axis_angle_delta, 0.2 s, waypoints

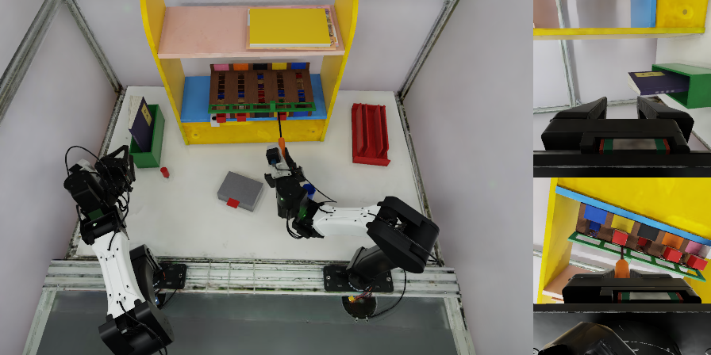R 307 -75 214, 100 7 -3, -7 95 -31, 18. L 271 350 250, 98 -8 -16, -16 2 -99, 35. Camera -198 -24 969, 49 -1 -87, 1 -100 1

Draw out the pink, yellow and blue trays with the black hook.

right position: -1.3 -0.7 -0.3; rotation: -1.00 0.03 -0.09 6.4; gripper: 0.0
left position: 0.0 0.0 0.1; rotation: -0.07 0.05 -1.00 0.8; gripper: 3.6
